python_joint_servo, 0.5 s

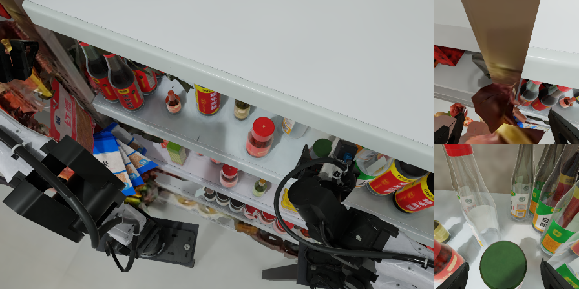R joints 61 47 17 -14 58 41, 224 -124 503, 93 -7 -36, -10 -99 -6, 75. L joints 64 90 96 -61 50 49, 277 500 684, 84 0 -54, -2 -100 -3, 92. Camera -56 65 1176, 37 6 -93, 15 -99 0
right.servo_j([1.064, 0.814, 0.301, -0.237, 1.019, 0.723])
right.gripper.move(0.075)
left.servo_j([1.112, 1.578, 1.676, -1.071, 0.865, 0.861])
left.gripper.move(0.092)

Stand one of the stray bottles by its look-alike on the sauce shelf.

right.servo_j([0.981, 0.863, 0.288, -0.139, 0.921, 0.592])
